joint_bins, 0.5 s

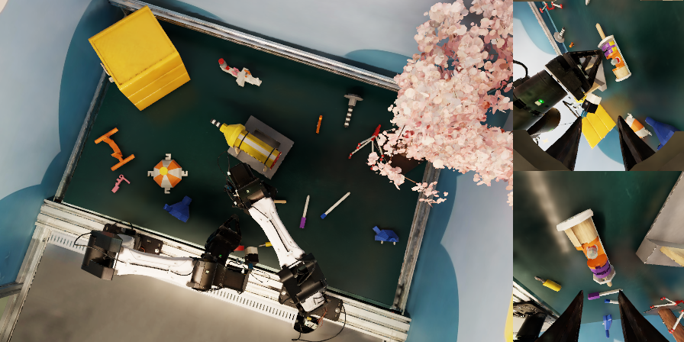R joints 48 112 90 -74 10 -36, 255 -71 85, 7 -19 -98, 99 -8 8, 46. L joints -85 94 69 -55 -54 30, 162 6 160, 82 -3 -57, -53 35 -78, 51. Camera 173 -67 1404, 12 4 -99, 30 -95 0

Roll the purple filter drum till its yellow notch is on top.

124 109 127 123 123 191 131 162 108 100 161 185 123 154
